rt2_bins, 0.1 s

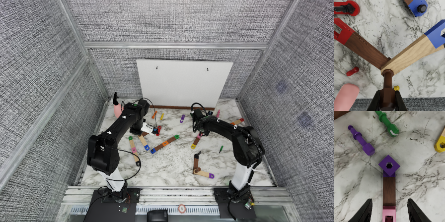R 397 -199 64, 44 -29 -85, -55 -83 0, 50. L 319 233 145, 10 14 -99, -97 21 -7, 20. Camera -124 59 886, 64 0 -77, 0 -100 0

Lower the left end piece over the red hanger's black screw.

0 128 128 128 128 128 128 117 128 128 128 128 128 128 255
